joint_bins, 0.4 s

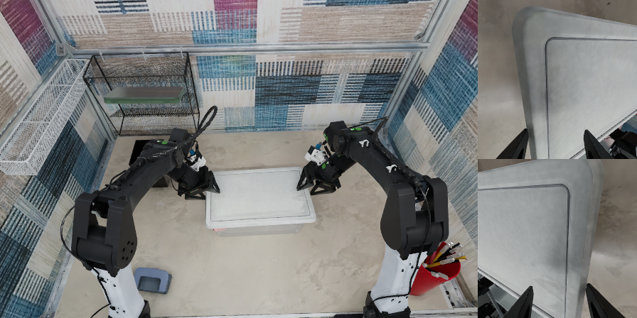R joints 8 109 92 -70 -30 8, 357 -170 135, -3 50 -86, 0 -86 -51, 52. L joints -15 105 87 -61 29 -20, 352 125 136, 2 -51 -86, 4 -86 51, 53. Camera -117 30 872, 63 0 -77, -2 -100 -2

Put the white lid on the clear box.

127 124 122 132 128 128 144 127 126 125 131 126 129 149
